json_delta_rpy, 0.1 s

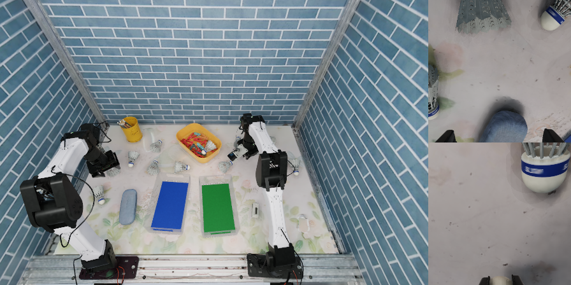R 485 -245 44, -1 -2 -100, 84 54 -2, 18. L 346 371 125, 12 -5 -99, 52 -85 10, 64. Camera -121 -67 881, 64 -1 -77, 0 -100 1

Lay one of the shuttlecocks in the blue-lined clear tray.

{"right": {"position": {"x": -0.2, "y": -0.3, "z": 21.8}, "rotation": {"roll": 0.1, "pitch": -1.9, "yaw": -0.8}, "grip": 0.18}, "left": {"position": {"x": 18.8, "y": 13.9, "z": -0.6}, "rotation": {"roll": 0.7, "pitch": 0.2, "yaw": 3.1}, "grip": 0.63}}
